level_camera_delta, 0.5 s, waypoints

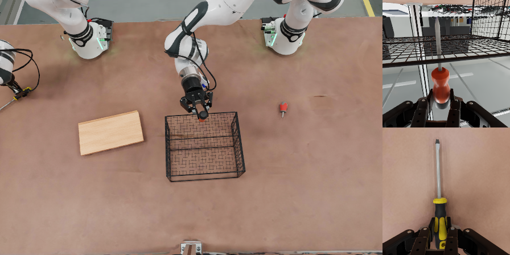R -871 1023 581, -5 100 -5, -67 0 75, 24. L 28 801 357, 26 -25 -93, 96 -2 27, 31. Camera 1040, -2 93 36, 100 2 0

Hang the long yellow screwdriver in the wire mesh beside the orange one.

R500500500500500500476 L497519503496498502469
